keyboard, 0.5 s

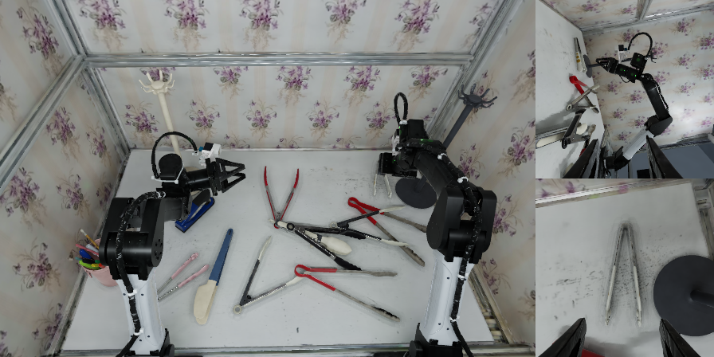R 418 762 678, 8 87 49, 99 -1 -15, 63. L -66 658 574, 97 -3 24, 0 -99 -14, 43. Camera 875, 1 77 64, 100 -2 0

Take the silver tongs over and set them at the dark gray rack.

esc
